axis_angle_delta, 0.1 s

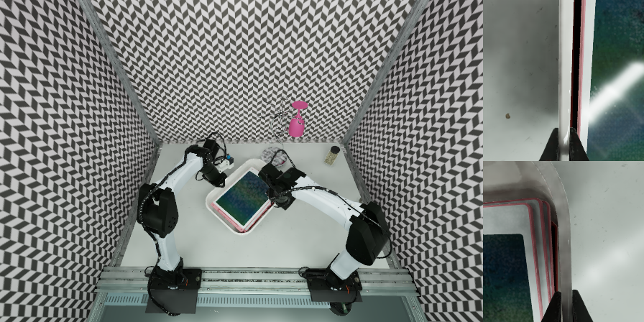R 275 -111 142, 26 -6 -96, -68 -72 -14, 8. L 356 135 135, 2 -31 -95, -65 -73 22, 7. Camera -119 24 907, 62 2 -78, 1 -100 -2

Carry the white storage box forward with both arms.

right position: 1.5 -0.3 -2.4; rotation: -0.19 -0.93 0.31 3.4; gripper: 0.0
left position: 1.5 0.2 -1.9; rotation: 0.26 -0.96 -0.14 4.1; gripper: 0.0
